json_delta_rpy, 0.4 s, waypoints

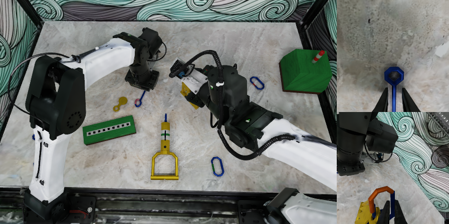R 351 -67 208, 84 39 -37, 54 -61 59, 6. L 415 87 14, 9 -3 -100, -32 -95 0, 19. Camera -2 -18 698, 42 3 -91, 2 -100 -2

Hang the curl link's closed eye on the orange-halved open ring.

{"right": {"grip": 0.00}, "left": {"position": {"x": 0.8, "y": 0.1, "z": 1.1}, "rotation": {"roll": 0.5, "pitch": 0.4, "yaw": 0.1}, "grip": 0.00}}
